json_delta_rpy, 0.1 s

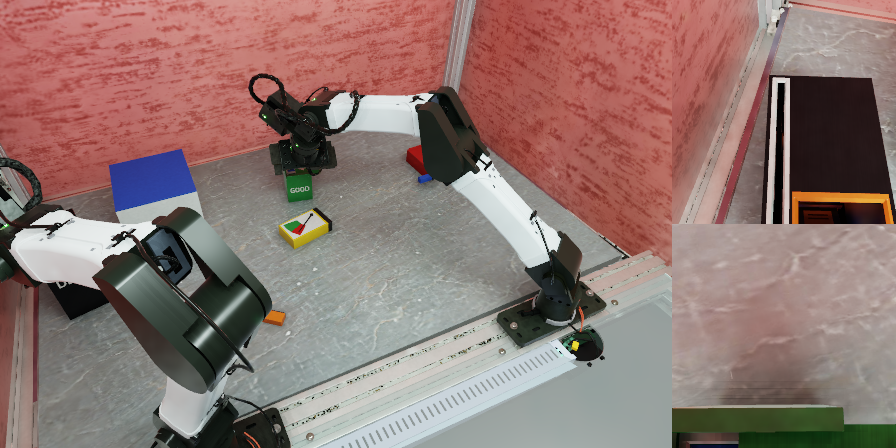R 526 -29 81, 60 -12 -79, -21 -98 -1, 93. L 333 479 224, 84 17 -52, 20 -98 0, 40. Camera -322 261 701, 68 -30 -67, -41 -91 -1

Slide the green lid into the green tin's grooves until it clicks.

{"right": {"position": {"x": -0.4, "y": 0.1, "z": 0.4}, "grip": 1.00}}
